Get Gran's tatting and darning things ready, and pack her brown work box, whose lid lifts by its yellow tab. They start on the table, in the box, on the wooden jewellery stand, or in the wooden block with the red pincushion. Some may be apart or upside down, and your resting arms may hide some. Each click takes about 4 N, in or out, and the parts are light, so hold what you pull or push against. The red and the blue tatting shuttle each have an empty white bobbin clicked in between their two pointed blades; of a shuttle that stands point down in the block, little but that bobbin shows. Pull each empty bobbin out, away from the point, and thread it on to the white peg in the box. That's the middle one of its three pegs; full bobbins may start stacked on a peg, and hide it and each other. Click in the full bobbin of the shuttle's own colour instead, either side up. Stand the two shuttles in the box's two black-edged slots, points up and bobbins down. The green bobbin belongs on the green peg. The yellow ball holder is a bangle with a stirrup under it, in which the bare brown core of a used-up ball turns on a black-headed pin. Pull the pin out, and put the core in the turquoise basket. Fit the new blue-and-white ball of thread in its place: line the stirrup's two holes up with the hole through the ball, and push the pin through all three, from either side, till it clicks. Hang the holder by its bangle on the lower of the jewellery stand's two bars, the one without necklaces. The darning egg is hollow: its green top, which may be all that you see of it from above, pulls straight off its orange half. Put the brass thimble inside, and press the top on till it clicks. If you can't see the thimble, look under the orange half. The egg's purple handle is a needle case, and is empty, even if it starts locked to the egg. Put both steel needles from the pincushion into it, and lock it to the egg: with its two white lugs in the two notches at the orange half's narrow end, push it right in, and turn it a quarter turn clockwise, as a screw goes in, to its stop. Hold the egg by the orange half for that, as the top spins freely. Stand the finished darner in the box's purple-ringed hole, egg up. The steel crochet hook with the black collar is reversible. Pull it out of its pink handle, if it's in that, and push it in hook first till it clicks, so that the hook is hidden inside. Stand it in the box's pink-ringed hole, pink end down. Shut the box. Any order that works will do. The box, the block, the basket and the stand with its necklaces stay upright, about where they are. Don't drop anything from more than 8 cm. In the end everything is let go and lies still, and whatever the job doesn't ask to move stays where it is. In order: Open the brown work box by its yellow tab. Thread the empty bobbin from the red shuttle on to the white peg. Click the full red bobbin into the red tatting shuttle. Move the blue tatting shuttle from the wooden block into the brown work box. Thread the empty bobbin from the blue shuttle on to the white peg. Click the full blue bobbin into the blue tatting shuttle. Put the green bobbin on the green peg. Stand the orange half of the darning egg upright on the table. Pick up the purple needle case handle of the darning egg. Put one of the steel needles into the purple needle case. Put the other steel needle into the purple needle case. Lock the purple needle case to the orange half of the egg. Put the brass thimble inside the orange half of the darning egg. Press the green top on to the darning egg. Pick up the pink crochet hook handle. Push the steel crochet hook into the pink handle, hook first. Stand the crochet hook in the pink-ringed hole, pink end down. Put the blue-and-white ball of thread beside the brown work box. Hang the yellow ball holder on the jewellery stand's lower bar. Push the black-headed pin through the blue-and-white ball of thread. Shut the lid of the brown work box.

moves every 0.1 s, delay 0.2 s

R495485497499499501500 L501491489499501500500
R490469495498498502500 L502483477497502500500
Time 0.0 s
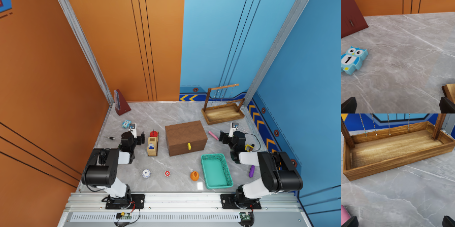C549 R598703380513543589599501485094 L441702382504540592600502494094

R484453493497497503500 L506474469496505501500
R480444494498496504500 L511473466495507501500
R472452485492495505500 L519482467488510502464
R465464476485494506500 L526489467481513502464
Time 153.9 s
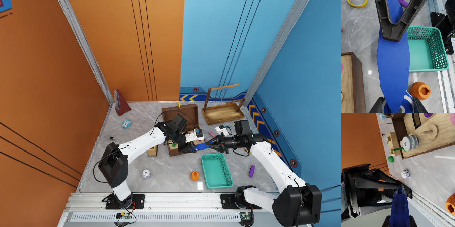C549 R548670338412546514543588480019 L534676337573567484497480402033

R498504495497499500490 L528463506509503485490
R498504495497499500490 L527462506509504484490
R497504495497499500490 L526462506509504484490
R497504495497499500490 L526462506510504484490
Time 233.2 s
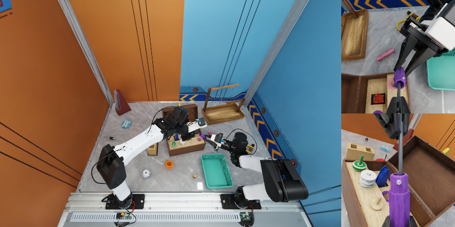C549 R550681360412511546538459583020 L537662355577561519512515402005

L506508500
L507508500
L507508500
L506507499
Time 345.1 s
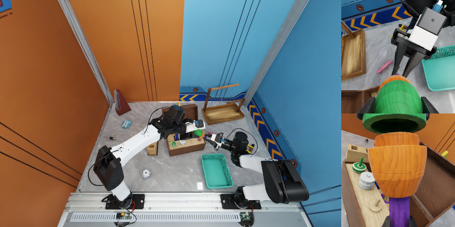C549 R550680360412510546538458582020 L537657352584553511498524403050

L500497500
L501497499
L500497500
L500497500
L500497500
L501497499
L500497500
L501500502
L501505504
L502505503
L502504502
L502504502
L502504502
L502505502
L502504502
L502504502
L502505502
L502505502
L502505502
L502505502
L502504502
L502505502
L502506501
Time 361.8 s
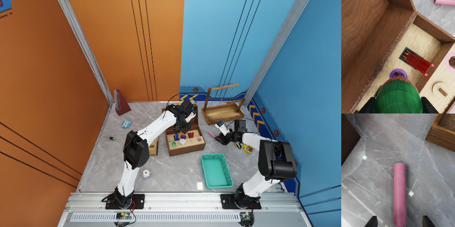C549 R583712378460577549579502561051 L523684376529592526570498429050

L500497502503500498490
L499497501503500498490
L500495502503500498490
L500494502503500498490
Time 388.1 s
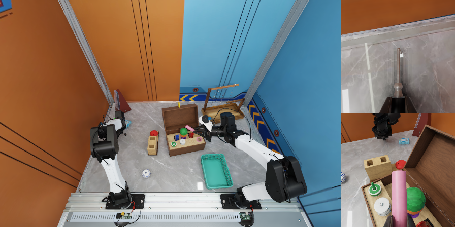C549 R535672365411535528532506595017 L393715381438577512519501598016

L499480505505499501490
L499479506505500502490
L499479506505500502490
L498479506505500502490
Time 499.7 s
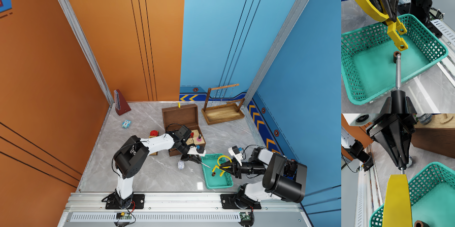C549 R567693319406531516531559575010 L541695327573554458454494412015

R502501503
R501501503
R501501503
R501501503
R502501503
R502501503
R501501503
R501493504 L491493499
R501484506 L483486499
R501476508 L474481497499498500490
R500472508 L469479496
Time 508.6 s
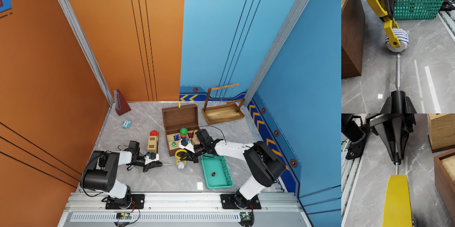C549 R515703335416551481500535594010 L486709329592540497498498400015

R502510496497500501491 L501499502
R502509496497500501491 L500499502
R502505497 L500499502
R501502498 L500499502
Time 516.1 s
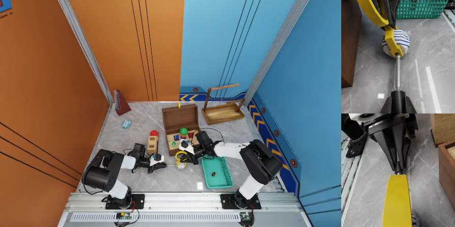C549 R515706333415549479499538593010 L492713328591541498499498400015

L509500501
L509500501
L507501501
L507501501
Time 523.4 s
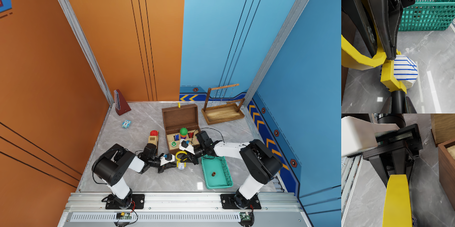C549 R515706333416549479499538592010 L507713329592540498499498400015

L497501501
L497501501
L497501501
L497501501
L497501501
L498501501
L498501501
L498501500
L497501501
L497501501
L497501501
L497501501
L497501501
L497501501500499500518
L497501500500499500518
L498501500501499500515
R502502498 L498502500
R503503496 L495501500
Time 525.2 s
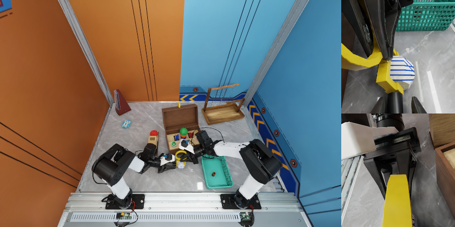C549 R515706334415549480499537593010 L507713329592540498499498400031

R503503496 L492501500
R502503496 L479496499
R502503496 L468491499
R502500494 L466489498499498502500
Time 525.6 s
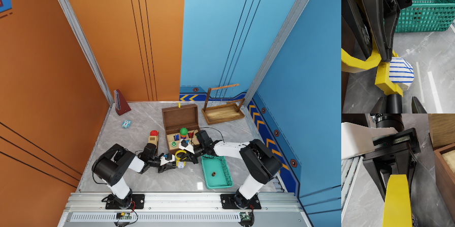C549 R515706335415549480499536593010 L507712329592539498499499400031

R501497493 L472494494498499504500
R501485491 L472496492496496507500
R502474490 L466494497496492510500
R504463491 L457487504497486512500
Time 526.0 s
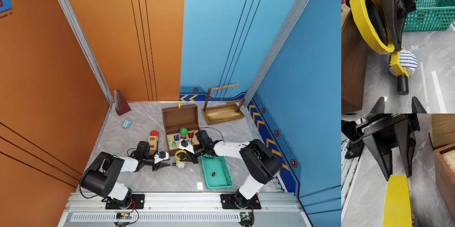C549 R515706335415549480499536593010 L498708331592540503503501400031

R507459493498502499491 L451486507497483515500
R518464498498506497491 L442487506494480519500
R529471503497509495491 L435488504491479522500
R540471512498514494491 L428486503487478524500
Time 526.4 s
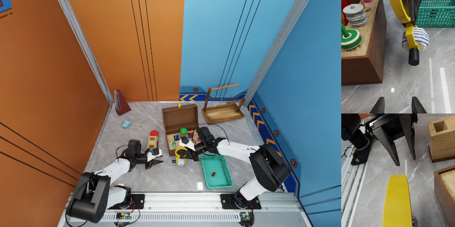C549 R514696335414548482499533594010 L488701334588544515514505401031

R546469518499516494491 L423485500484478526500
R550466521501517494491 L421484497481479525500
R552464521501518494491 L422483494479481525500
R553467523501518493491 L428487491477484522500
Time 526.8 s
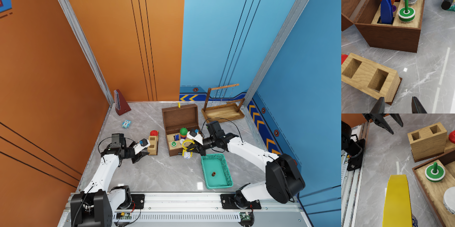C549 R526683342414550497515531594010 L464690343569562538542509410031

R553470522500519493491 L435488489476486519500
R553474525500519494491 L445491487477489515500
R553477526500520494491 L452491486479491512500
R552480530501520495491 L463494485482493509500
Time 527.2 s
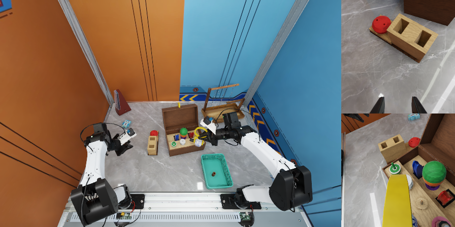C549 R540671353417553517534524591010 L443682348549577540556507418031

R550483534501521495491 L470495485484495508500
R549491540501521495491 L483499484487497505500
R548497544500522496491 L491501484490498503500
R547502549501523496491 L496503484492499502500
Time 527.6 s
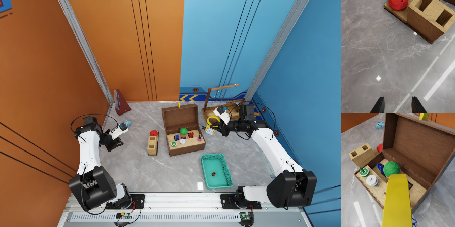C549 R560661367427555541558516580010 L429677350537587534563503423031

R547502553503524497491 L497503486493499501500
R546502557505524497491 L496502488494499501500
R546502561506525497491 L496502489495499501500
R545504563506525497491 L496502490495499501500
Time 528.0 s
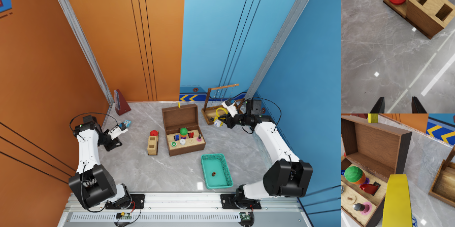C549 R575663382441557557575513565010 L429677348536588531564501423031

R545505563507525497491 L496502490496499501500
R544505561508524498491 L496502490495499501500
R543505559508523498491 L497502490495499501500
R538503553508521498491 L497502490495499501500
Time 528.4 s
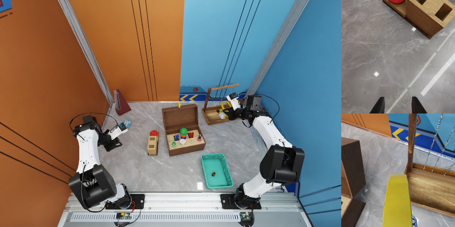C549 R587667400458557570588508547010 L428677348536588530564501423031

R534501548508519498491 L497502490495499501500
R524504539507515498491 L497502490495499501500
R515509533506511499491 L497502490495499501500
R508519529505508499491 L497501492496499501500
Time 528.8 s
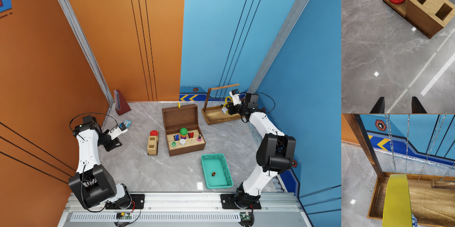C549 R597672415473555579595504530010 L428678348535589530564501423031

R504527527504506500491 L498500494
R500529524504504500491 L499500497
R497529521504502500491
R496527518503501500491
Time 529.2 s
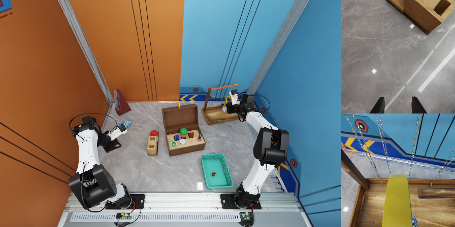C549 R600680423479554582597503523010 L428678346535590527564498424031

R496527516503501500491
R496527514
R495525513
R496516509
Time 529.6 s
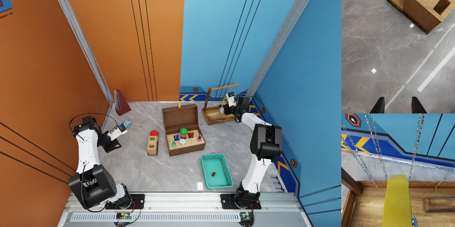C549 R600689429480553582597502523010 L428678346534590527564498424031

R497508505
R498501503
R498499502
R498501501
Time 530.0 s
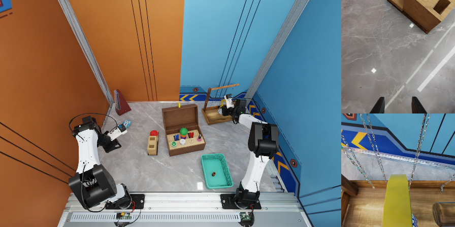C549 R599694431480553583597502523010 L428678346534590527564498424031

R498502500
R498502500
R498502500
R498502500
R498502500
R498502500
R498503500
R498502500
R498503500
R498503499
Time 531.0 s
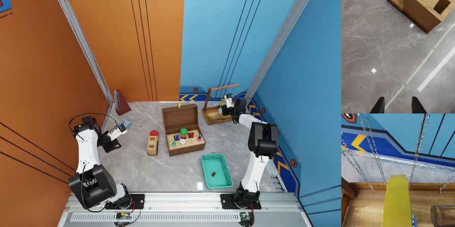C549 R599694431480552583597502522010 L428678346534590527564498424031

R498503499
R498503499
R498503499
R498504499
R498504499
R499504499
R499504498
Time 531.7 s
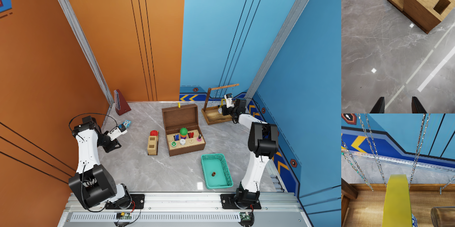C549 R599693432480551584598502522010 L428678346534590527564498424031

R500504498
R500504498
R499504498
R499504499
R508505501499502501491
R517506503
R526506505
R530504507
R533499508
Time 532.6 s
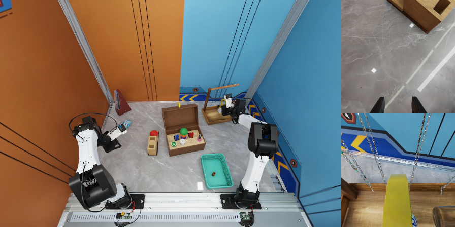C549 R599695432481551584598502521010 L428678346534590527564498424031

R530497507
R523498506
R518501505499497500491
R514505503499497500491
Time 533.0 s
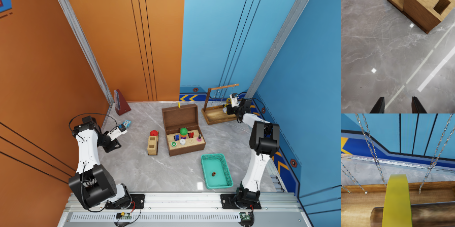C549 R609695434484550585598502518010 L428678346534590527564498424031

R512506502498497500491
R508507501498497500491
R506506502499497500491
R500507502499497500491
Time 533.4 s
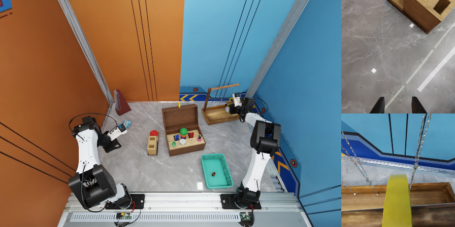C549 R615695436484550585598502518010 L428678346534590527564498424031

R497508503499497500491
R497507504499497500491
R499505505
R500502504
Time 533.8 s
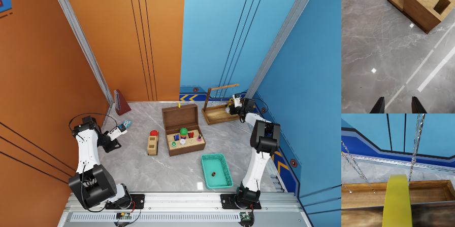C549 R616698436483551584598503518010 L428678346534590527564498424031

R500500503
R500499502
R500498502
R500499502
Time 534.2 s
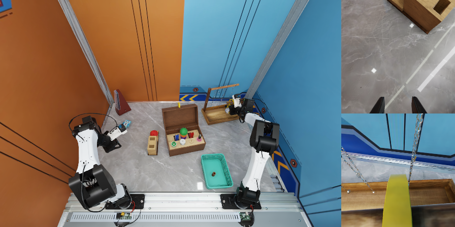C549 R616699437483552584598503518010 L428678346534590527564498424031

R499499502
R500499502
R500498502
R499498502
R500499502
R500499502
R499498502
R500498502
R500499502
R499498502
R500498502
R500499502
R500498502
R500499502
R500498502
R500498502
R500498502
R500498502
R500498502
R500499501
hold
R499503499
R499504499
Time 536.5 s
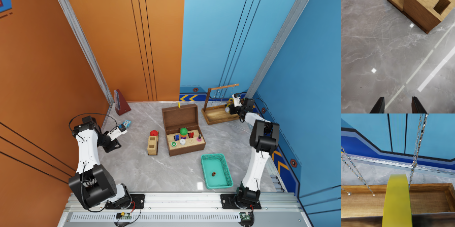C549 R616698438482550584598502520010 L428678346534590527564498424031

R500503499
hold
hold
hold
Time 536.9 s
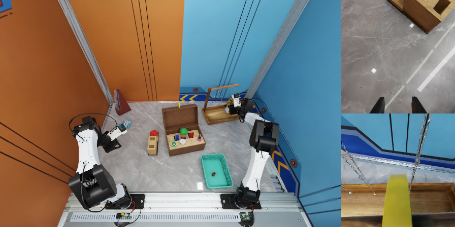C549 R615699438481551584598502521010 L428678346534590527564498424031

R500502499
R500503499
R500503499500500500524
R500503499500500500524
R500503499500500500519
R500503499
R500503499
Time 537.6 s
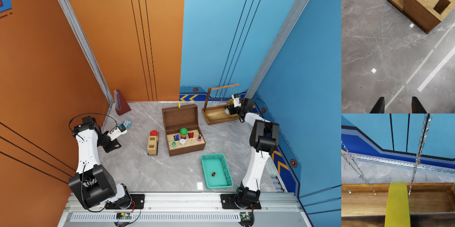C549 R615699438481551584598503521033 L428678346534590527564498424031

R500503499
R500503499
R500503499
R500503499
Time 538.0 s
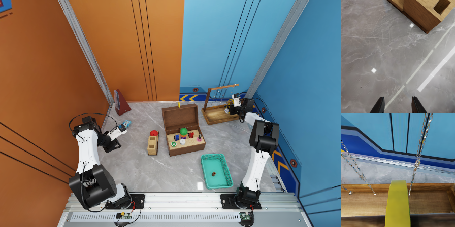C549 R615699438481551584598502521033 L428678346534590527564498424031

R500504499
R500504498
R500504498
R504499490
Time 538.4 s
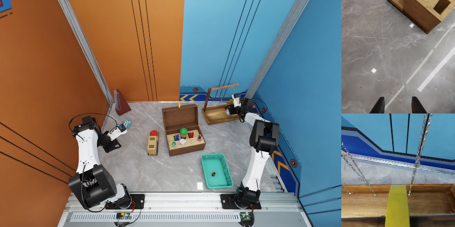C549 R615698438481550584598502521033 L428678346534590527564498424031

R508494481499501500500
R509488474
R510472472
R508459472504501499500
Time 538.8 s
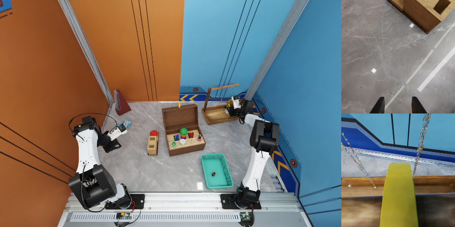C549 R616703435480553582598504521033 L428678346534590527564498424031

R504458471504500499500
R492459469502499499500
R481460468500498500500
R465460467497498501500
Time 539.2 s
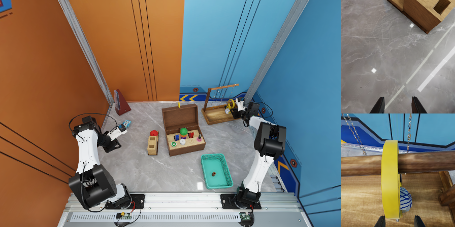C549 R619697426482553583598503519033 L428678346534590527564498424031

R452460466495499502500
R435461466493500502500
R428464465491502502500
R428467466489504502507
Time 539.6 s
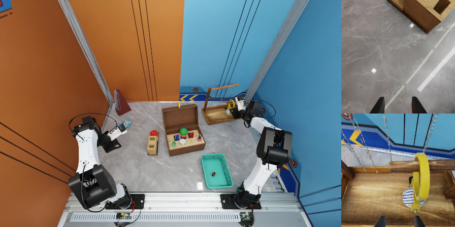C549 R609686418479553582597503523033 L428678346534590527564498424031

R431471467488506502507
R434475469488508501500
R435471473490509500500
R435466476493509499500
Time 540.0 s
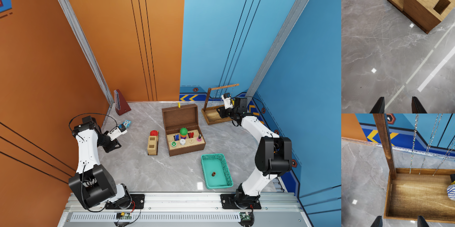C549 R581676409475559577596506527040 L428678346534590527564498424031

R436463478494510498500
R437464481496510498500
R438470484495511497500
R440484489494511496500
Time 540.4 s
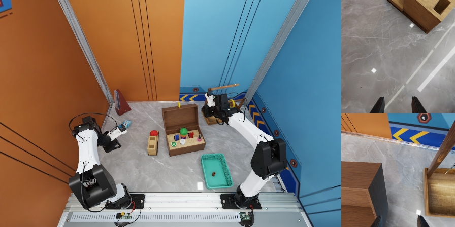C549 R553667403474564573596508528040 L428678346534590527564498424031

R442494491493511495500
R454499496495511495500
R465499501497510495500
R481502507498510495500
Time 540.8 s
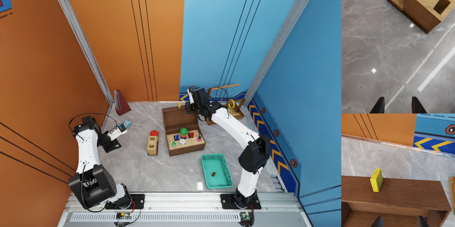C549 R527659401475565572596507527040 L428678346534590527564498424031

R489504512499509496500
R500509515499508496500
R507512517499507497500
R509508510499506497500
